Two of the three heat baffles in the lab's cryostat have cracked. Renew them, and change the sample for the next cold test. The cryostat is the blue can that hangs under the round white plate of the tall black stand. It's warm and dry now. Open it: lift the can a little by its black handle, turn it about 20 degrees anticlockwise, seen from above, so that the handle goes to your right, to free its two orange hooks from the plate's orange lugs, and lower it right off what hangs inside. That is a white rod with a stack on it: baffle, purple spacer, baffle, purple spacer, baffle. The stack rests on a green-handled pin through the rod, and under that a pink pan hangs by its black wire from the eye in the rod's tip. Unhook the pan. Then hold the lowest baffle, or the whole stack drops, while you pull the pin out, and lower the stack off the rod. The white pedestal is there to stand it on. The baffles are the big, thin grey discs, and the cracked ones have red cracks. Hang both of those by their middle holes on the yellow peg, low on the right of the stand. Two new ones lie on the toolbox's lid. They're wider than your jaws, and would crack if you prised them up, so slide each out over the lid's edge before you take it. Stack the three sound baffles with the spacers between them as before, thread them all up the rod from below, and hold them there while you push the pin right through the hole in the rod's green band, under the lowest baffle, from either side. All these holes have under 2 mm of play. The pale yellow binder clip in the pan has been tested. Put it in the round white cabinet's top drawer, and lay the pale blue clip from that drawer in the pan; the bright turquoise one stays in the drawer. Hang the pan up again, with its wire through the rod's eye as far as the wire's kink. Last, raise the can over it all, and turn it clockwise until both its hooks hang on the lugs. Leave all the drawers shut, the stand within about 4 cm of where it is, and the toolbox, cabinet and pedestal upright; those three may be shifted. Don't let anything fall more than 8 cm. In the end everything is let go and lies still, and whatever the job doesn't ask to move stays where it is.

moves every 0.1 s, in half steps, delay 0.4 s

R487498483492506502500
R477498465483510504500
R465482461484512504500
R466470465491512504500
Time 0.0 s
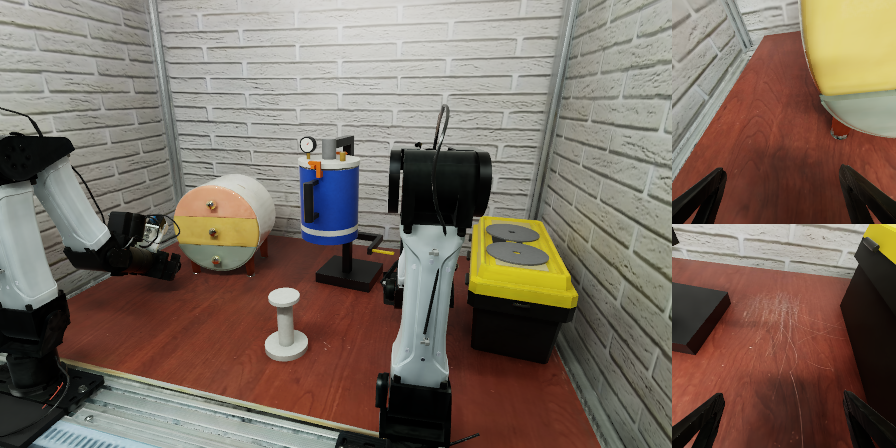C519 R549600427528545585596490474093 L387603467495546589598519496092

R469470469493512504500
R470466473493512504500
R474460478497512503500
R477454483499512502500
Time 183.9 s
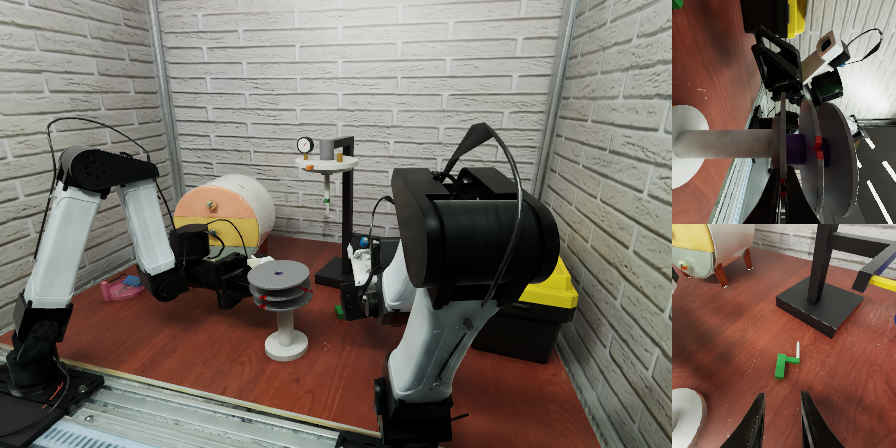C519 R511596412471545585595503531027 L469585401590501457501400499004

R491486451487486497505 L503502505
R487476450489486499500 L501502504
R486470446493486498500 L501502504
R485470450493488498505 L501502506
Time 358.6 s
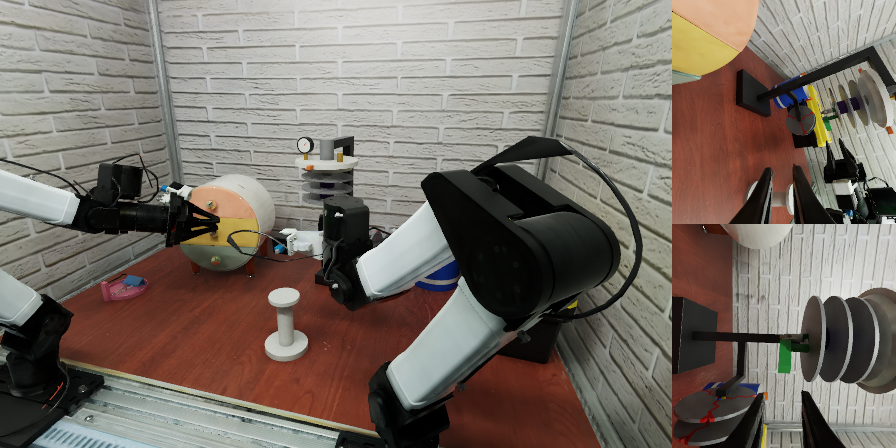C519 R503558419495499600497400499028 L437564435588523542538413469016

L448530499521498519500
L452530498519498518500
L458528498519500518506
L460528496519500518506
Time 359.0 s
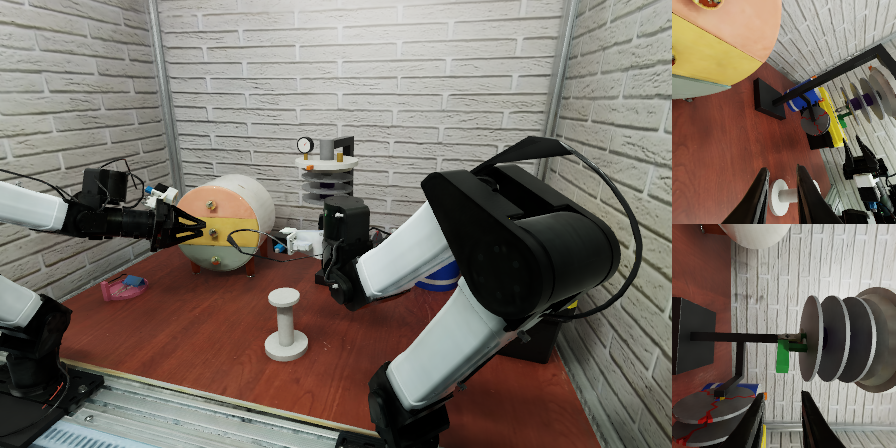C519 R503558419495499600497400498028 L429567435584526548546419463022

L456528497520500520500
L450530498522498521500
L452530500520498520500
L458530496519498518500
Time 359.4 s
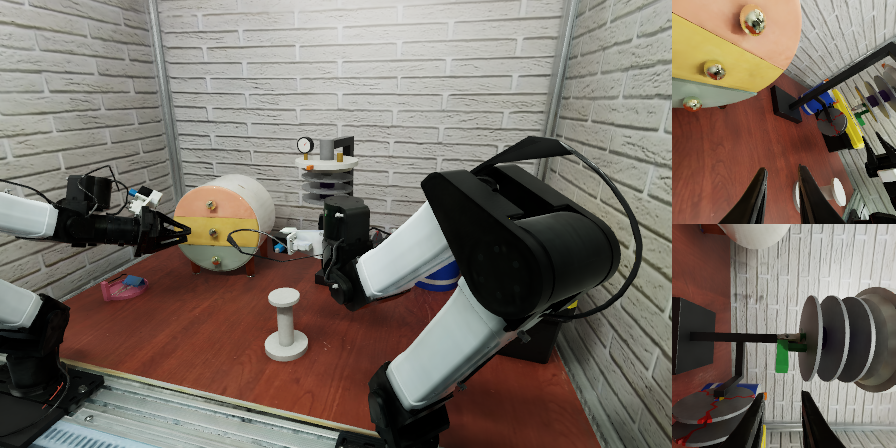C519 R503558419495498600497400498028 L420571436579528554554426459026

L460526496519500518505
L458526496521500519505
L454526499522500521500
L454530497522498521500
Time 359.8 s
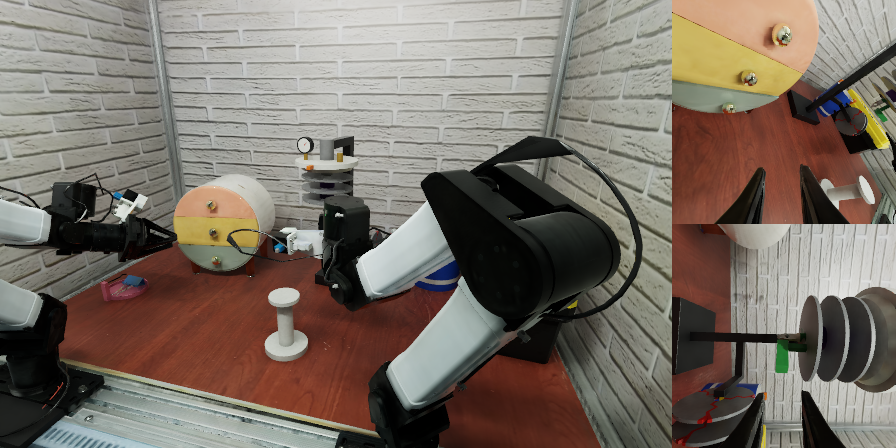C519 R503558419495498600497400498028 L411575437574529561562435456028

L458528498520500520500
L462526497519500518500
L459524500522500521500
L454524499524500523500
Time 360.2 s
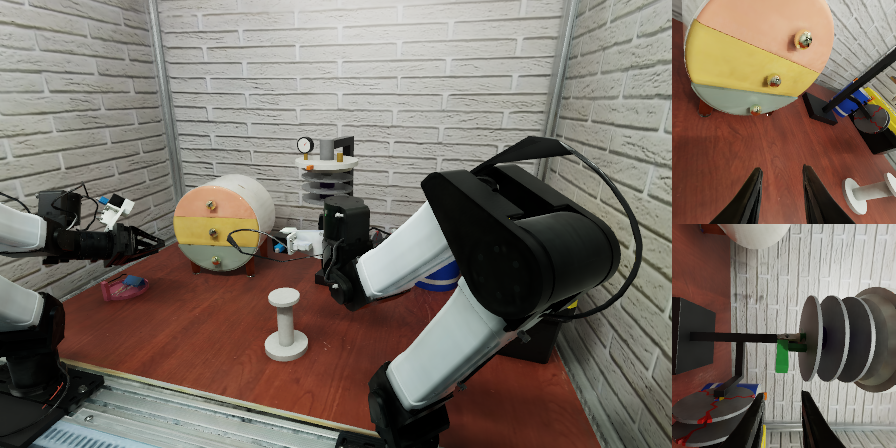C519 R503558419495498600497400498028 L402579437568529568570445454032

L453524502522498523505
L455522501522500523505
L461520500522500523500
L461518500522502523500
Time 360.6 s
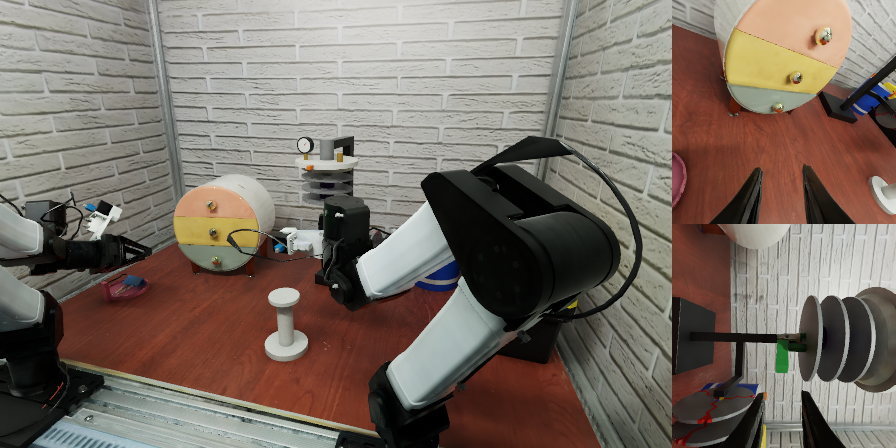C519 R503558419495498600497400498028 L396583437562530572575453454032

L456520499523500525500
L451524500523500527500
L454524499523500525500
L461522500521500524500
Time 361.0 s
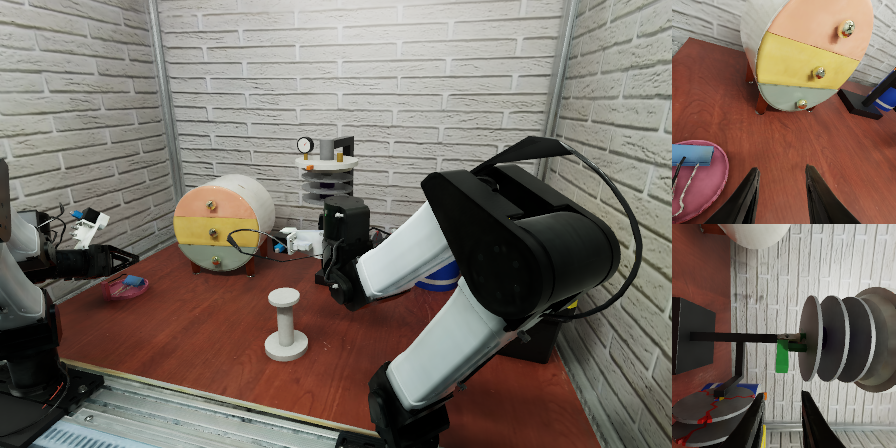C519 R503558419495498600497400498028 L386588437554530579583466456037

L461518500521502526500
L457518501524500529500
L452522500522500529500
L457520501521502528500
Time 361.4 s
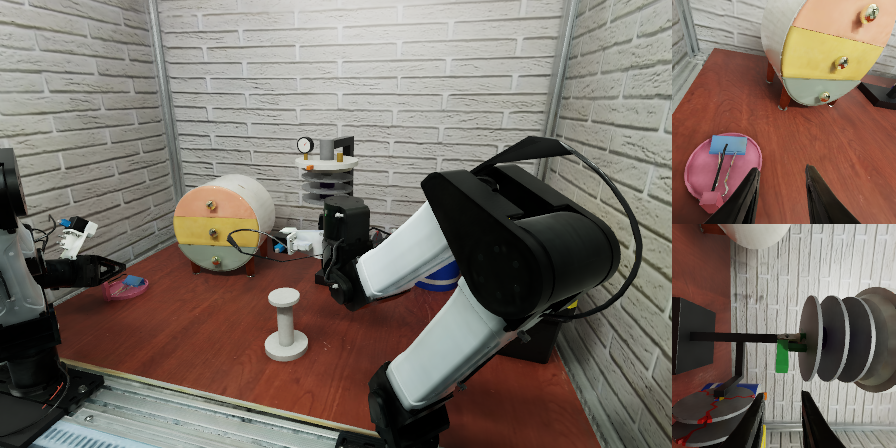C519 R503558419495498600497400498028 L377592437547529583588477458037

L465514501519504524500
L473510501515504517500
L478508502511502512500
L480506503508502508500
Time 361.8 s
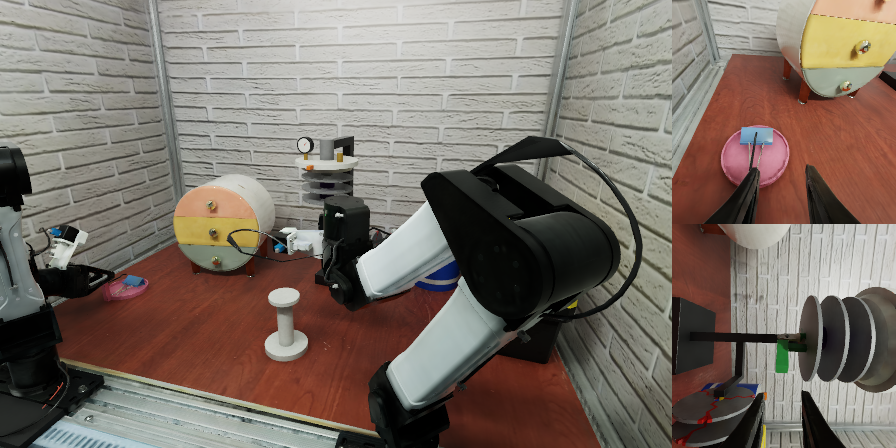C519 R503558419495498600497400498028 L370596437541528587591488461037

L483506504505502505500
L484506504505502503500
L484506504
L484506502504502501500
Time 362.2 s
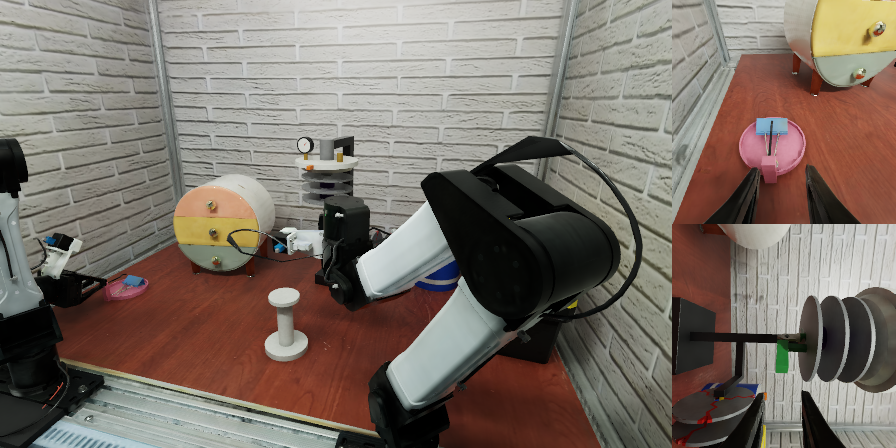C519 R503558419495498600497400498028 L365600436537528589593497463037

L486504503
L491498504
L495496505
L497494505
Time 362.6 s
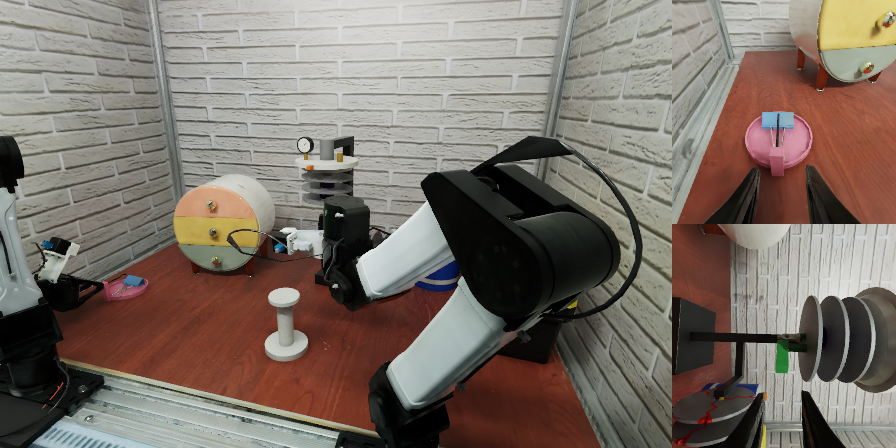C519 R503558419495498600497400498028 L363603436535528589593498464037

L497496505
L497496503
L499496502
hold
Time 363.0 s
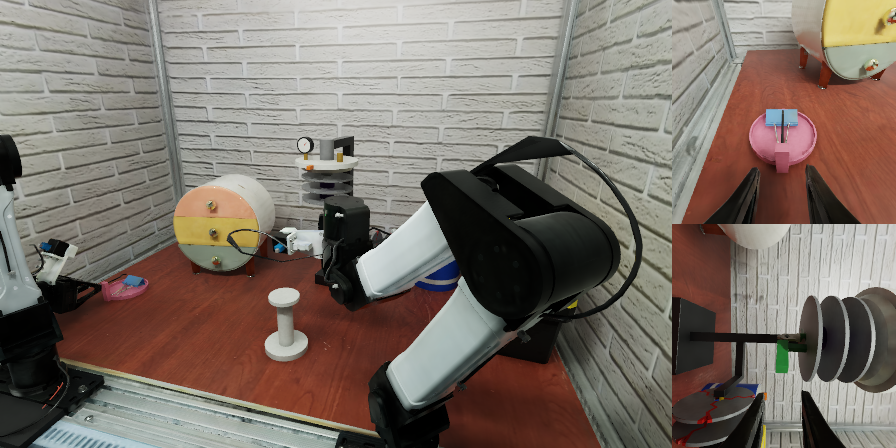C519 R503558419495498600497400498028 L361603436534529589593499464037

hold
hold
hold
hold
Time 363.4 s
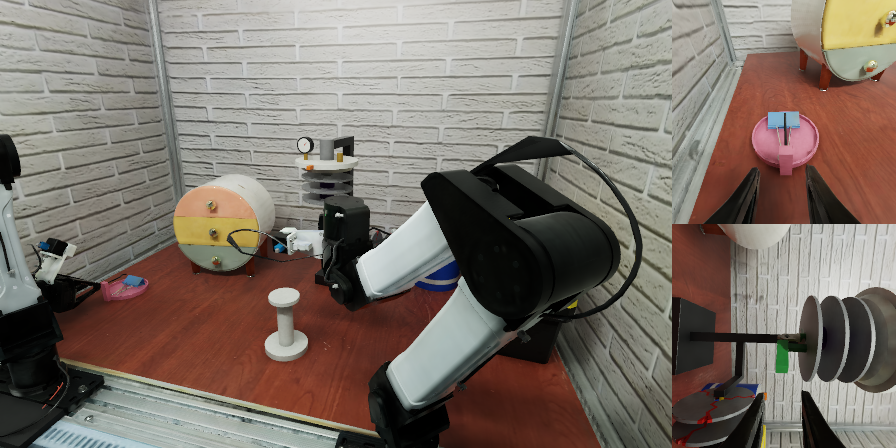C519 R503558419495498600497400498028 L361603437535527590593500463037

hold
L492500517503494505500
L486498535509492510500
L493508537508492508500
L500516533506492507500
L496508524504490507500
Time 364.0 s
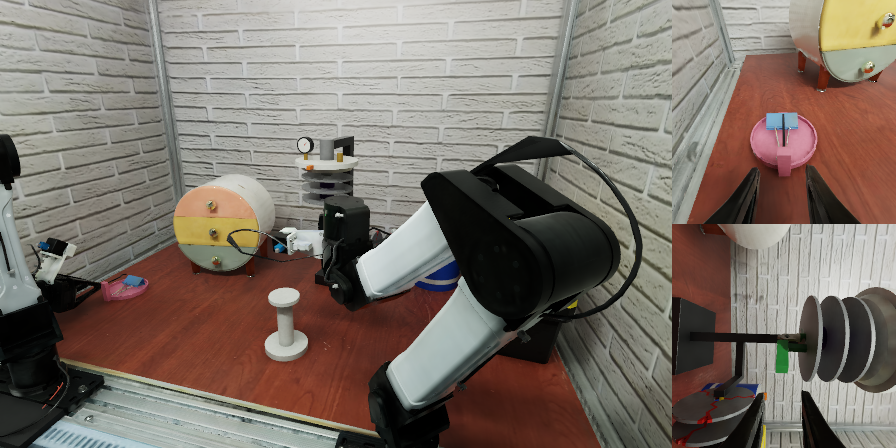C519 R503558419495498600497400498028 L361602437536526589593500462037

L495504520504490507500
L496504517501490506500
L499510513499492502500
L502512508498492500500
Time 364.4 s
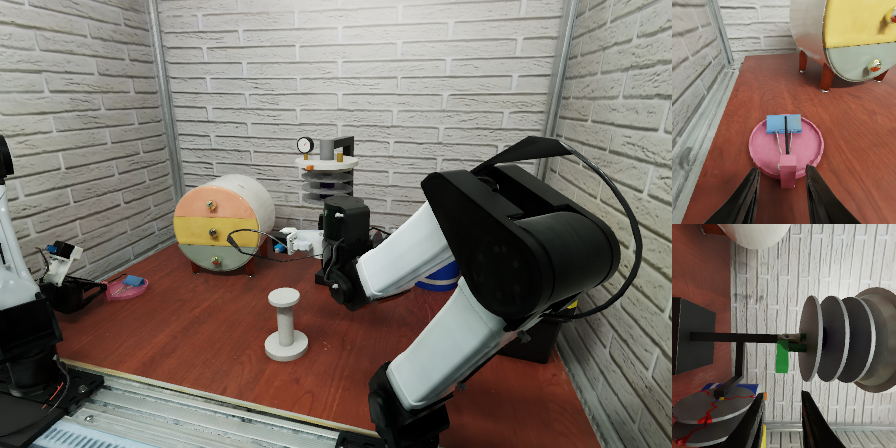C519 R503558419495498600497400498028 L362606441537525590592500462037

L501510506498494500500
L505514505496494499500
L507514502496496499500
L507514502494496500500
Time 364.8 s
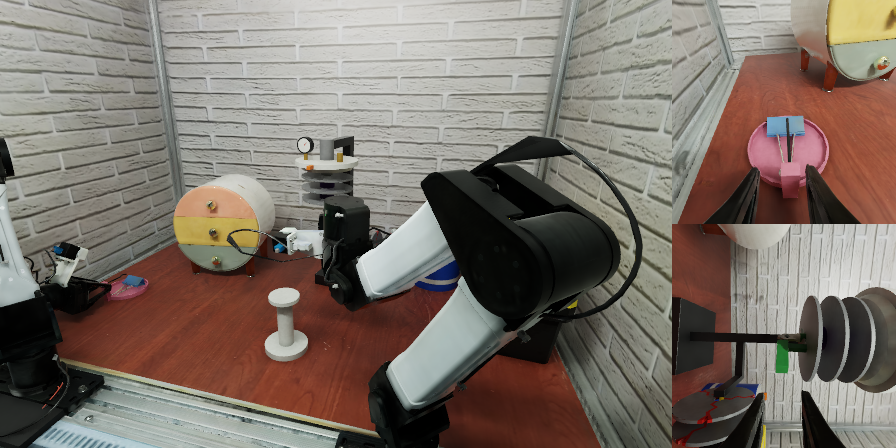C519 R503558419495498600497400498028 L362607443536524590593502462037

L502510501496494499500
L499506502496494501500
L498504500496492501500
L498504500496494501500
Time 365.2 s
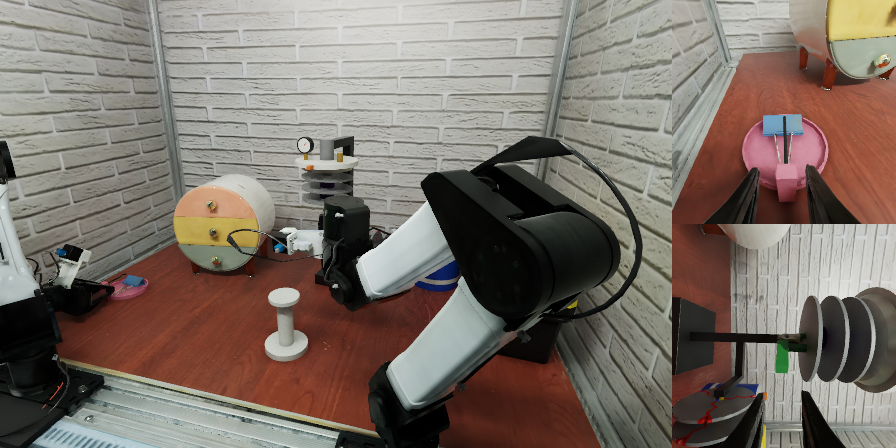C519 R503558419495498600497400498028 L364609444537525590592500462037

L498504500498494500500
L498502500498494500500
hold
hold
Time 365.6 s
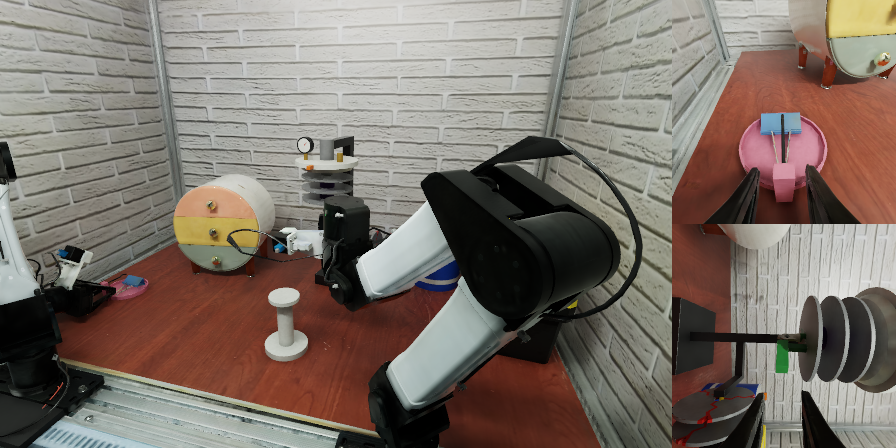C519 R503558419495498600497400498028 L364609444537525589592500462037

L498500500500498500493
L498500500500498500493
L500500500500500500486
L501502498500500500486
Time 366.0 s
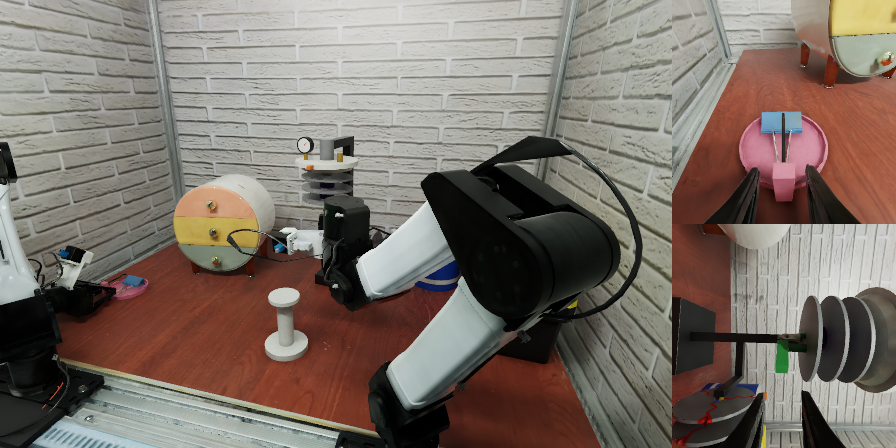C519 R503558419495498600497400498028 L364610444536526590593499463037

L501502498500500500486
L502502500500500500488
L500500500500500500490
L500500500500500500491
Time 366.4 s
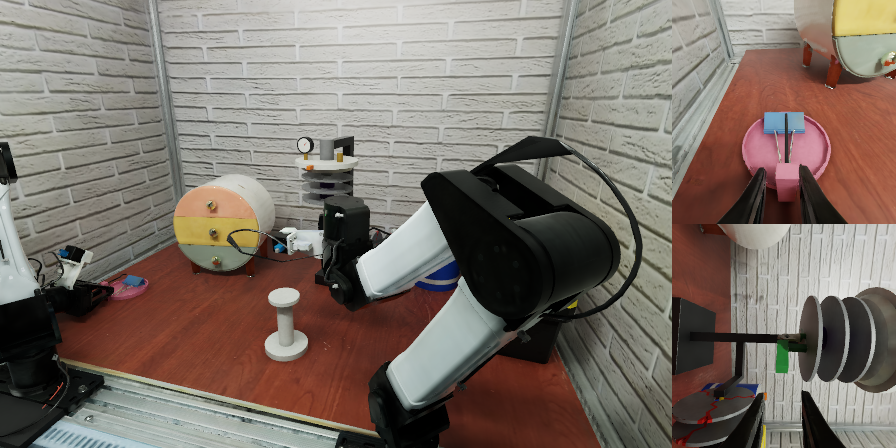C519 R503558419495498600497400498028 L364610444534526590593500465023

L500500500500500500495
L500500500500500500495
L500500500500500500495
hold
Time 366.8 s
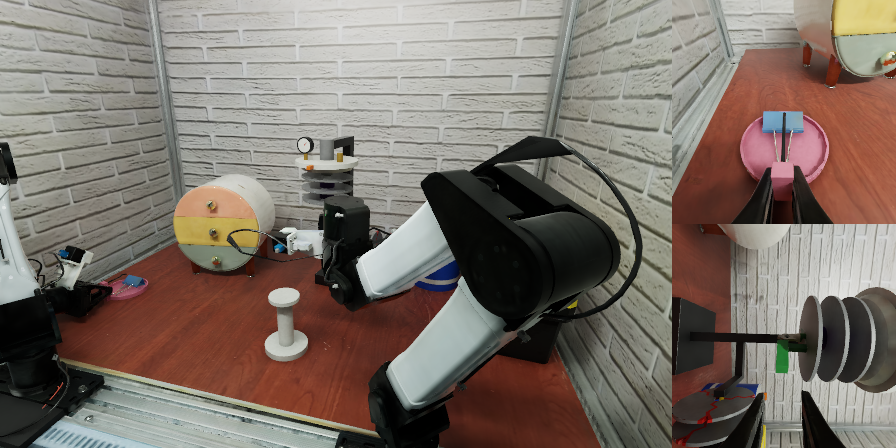C519 R503558419495498600497400498028 L364610444534526590594499465014

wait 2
L505494495492502494490
L510486489487502489490
L518472491489506490490
L526462495495510495490
L536468497498514499490
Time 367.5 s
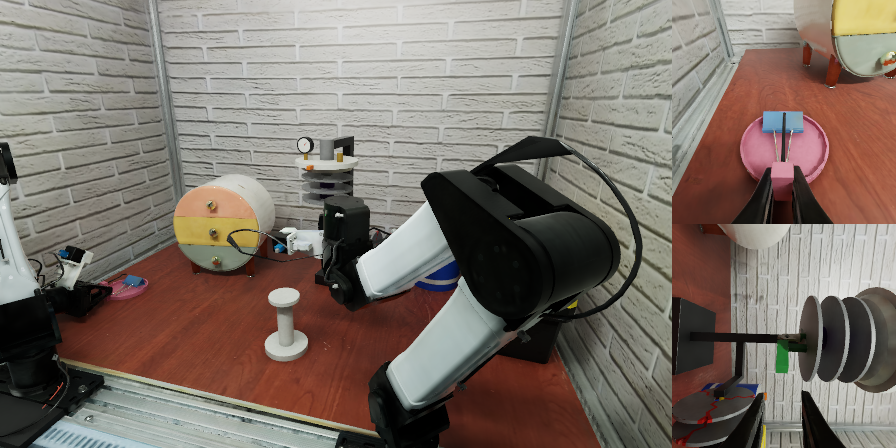C519 R503558419495498600497400498028 L364610444534526590594499465014

L543472499500518500490
L547476498500518500490
L547476498500520500490
L551470497502520501490
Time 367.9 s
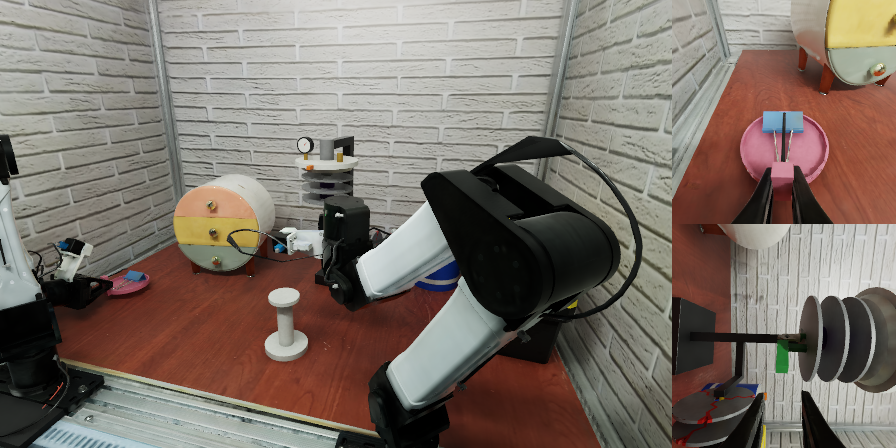C519 R503558419495499600497400498028 L366605443537528589593495463014

L555468496502520501490
L551468497503520503490
L546470494502516501490
L544474493500514500490
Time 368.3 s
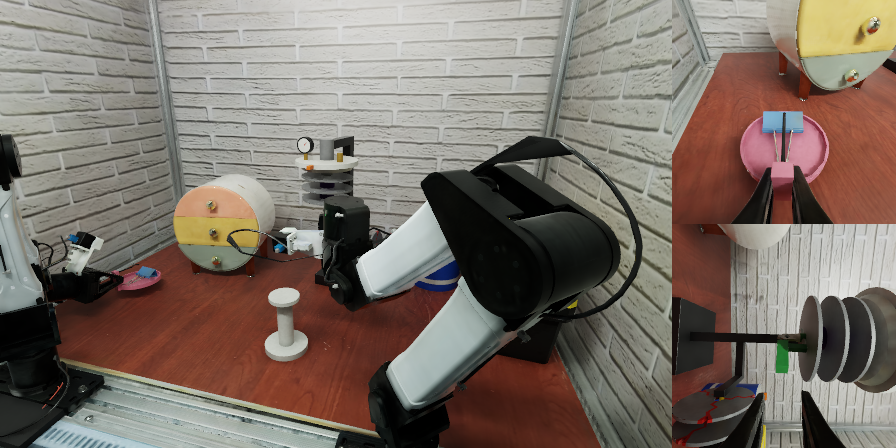C519 R503558419495499600497400498028 L374602443545529584589494455014

L546472494500514500490
L552472493500516498490
L554470492501516498490
L548472494501514498490
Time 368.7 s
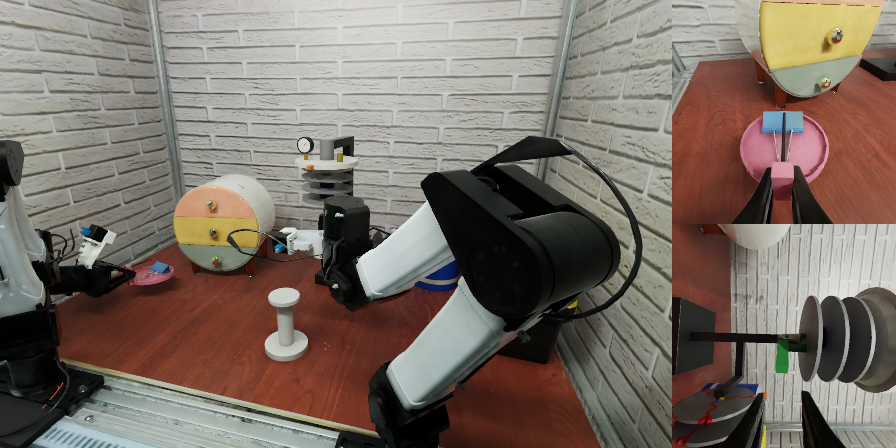C519 R503558419495499600497400498028 L381598442552529580584496446014

L542472493502510500490
L544472493500510500490
L549470491500510500490
L549470491502512500490
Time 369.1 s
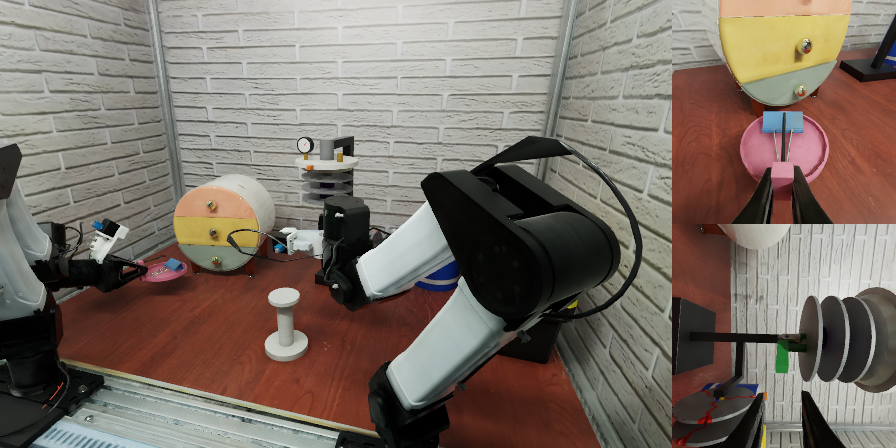C519 R503558419495499600497400498028 L391594441561529574578497438014

L546468494502510500490
L541468498502508500490
L541466500504508499490
L546460503506508500490
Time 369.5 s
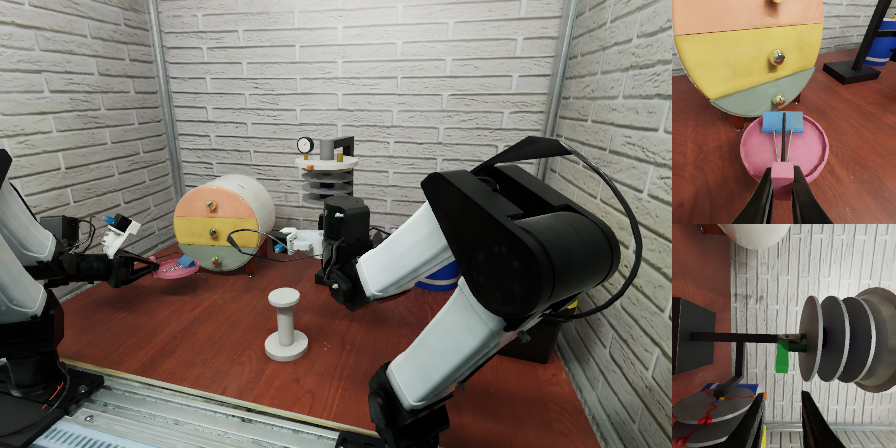C519 R503558419495499600497400498028 L399591439566529569573497432014

L550454504508510500490
L549448506510508499490
L542446510512506499490
L542444512512504499490
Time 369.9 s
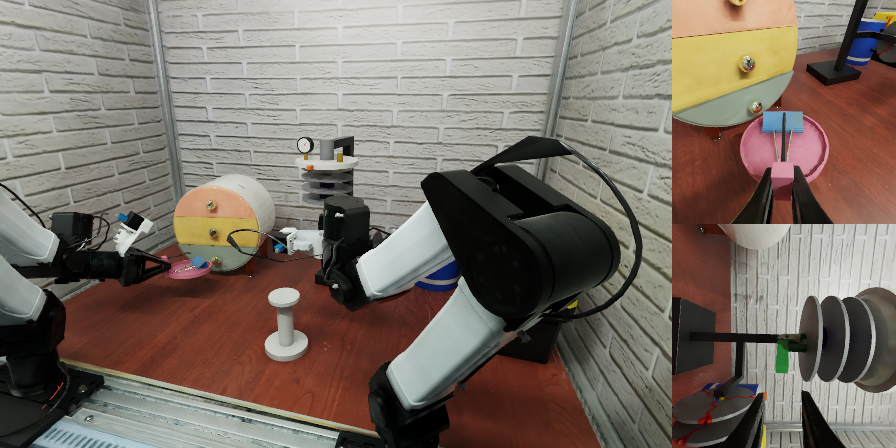C519 R503558419495499600497400498028 L407590436571530563568495427014

L546444511512506499490
L552440509512506497490
L551438507512506497490
L548440508512504497490
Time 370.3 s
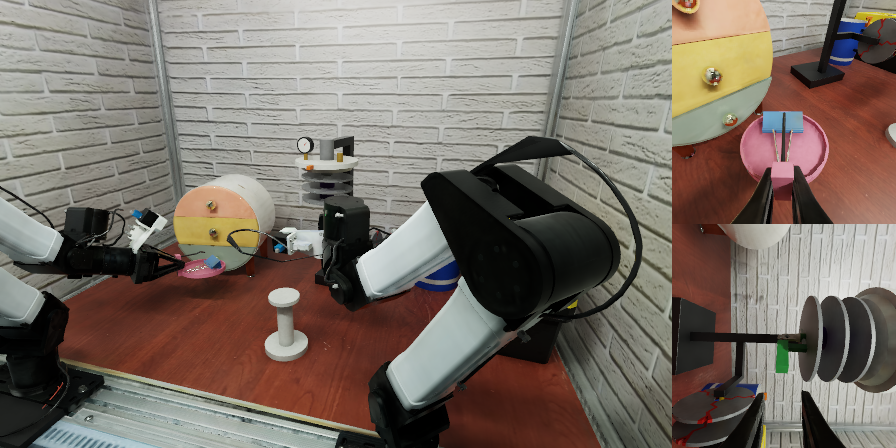C519 R503558419495499600497400498028 L416588434575531558562495422014

L542442512512504497490
L548442510511504495490
L556440508511506495490
L555442506511506495490
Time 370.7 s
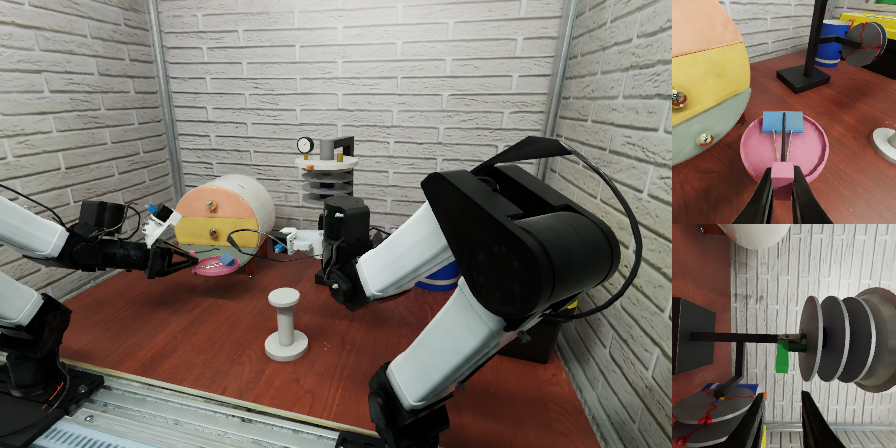C519 R503558419495499600497400498028 L424585433579532553557495418014

L550440510513504495490
L550440510513502493490
L556438508511502493490
L557436506513502493490
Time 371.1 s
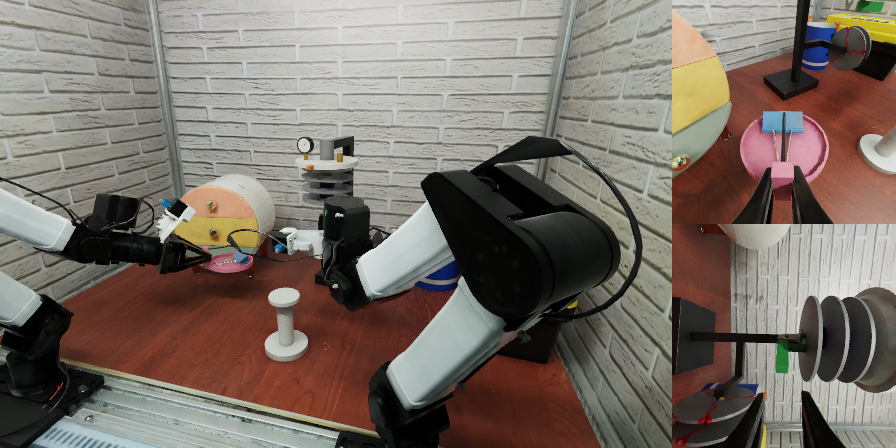C519 R503558419495499600497400498028 L434582431582532547551496414014

L556432508512502491490
L552436509512502491490
L552438509510500491490
L558436508512502491490
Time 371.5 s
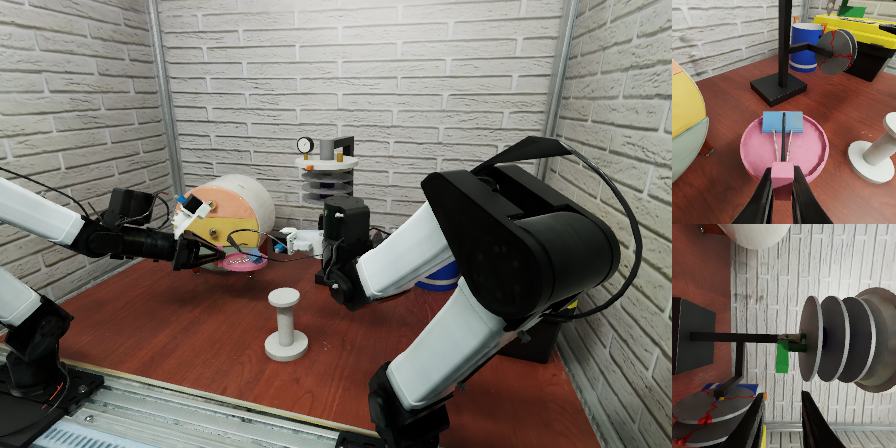C519 R503558419495499600497400498028 L442579429584533543547496412014

L565430504512502491490
L559432506512502489490
L553434507512500489490
L555436515510498489490
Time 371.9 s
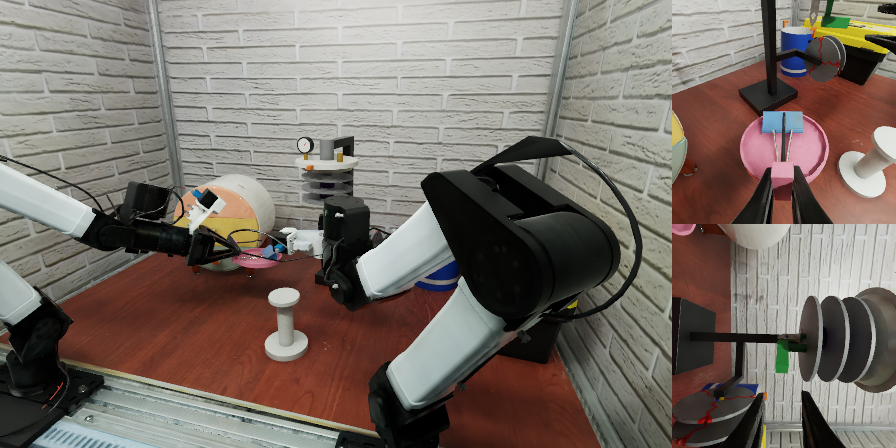C519 R503558419495499600497400498028 L451577427585534540543497410014

L563434519509498487490
L569434526509498487490
L566438531509498487490
L548442527511496487490
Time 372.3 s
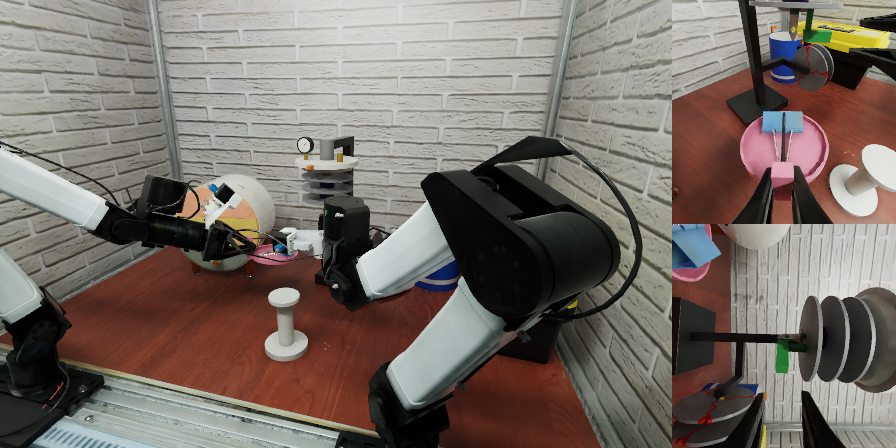C519 R503558419495499600497400498028 L459574426587534536540497408014

L544440526511496487490
L541436523513498484490
L541432525513498484490
L537434524513498484490
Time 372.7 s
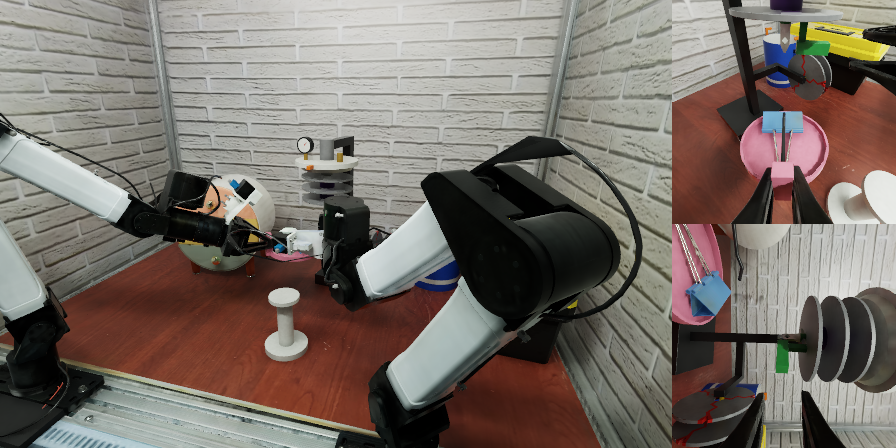C519 R503558419495499600497400498028 L469572427587535535538497408014

L534436520511498485490
L532440519511498485490
L529440517511498485490
L527442516511498487490
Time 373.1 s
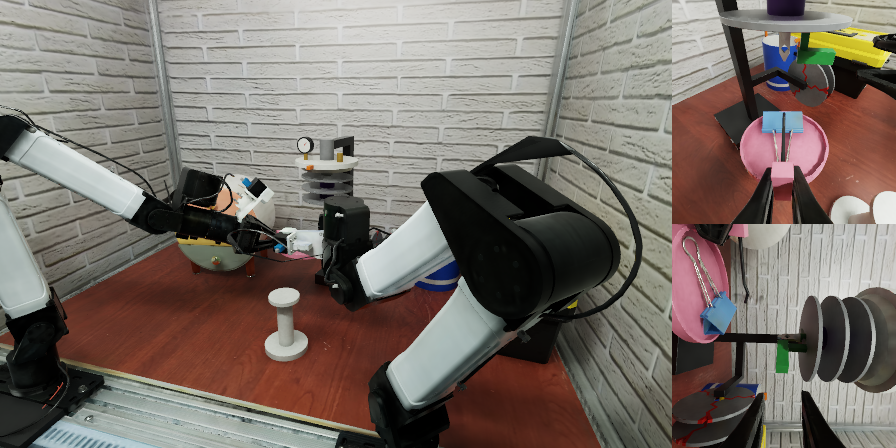C519 R503558419495499600497400498028 L474572429587535535539497408014

L527438516511500485490
L527438516511500485490
L522442515509500487490
L518446512509500487490
